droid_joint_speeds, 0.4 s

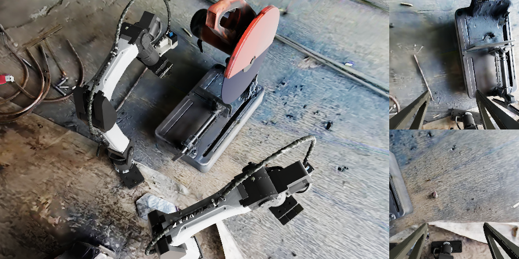R joints -14 77 98 -83 -5 -12, 276 -264 303, 47 -2 -88, -2 -100 2, 93. L joints 30 82 92 -79 8 18, 270 341 258, 38 7 -92, 18 -98 0, 79. Camera -89 -385 1169, 29 42 -86, 82 -57 0

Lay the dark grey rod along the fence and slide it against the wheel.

[0.00, 0.00, 0.00, 0.00, 0.00, 0.00, 0.00, 0.26, 0.22, -0.02, 0.10, -0.01, 0.10, 0.25]
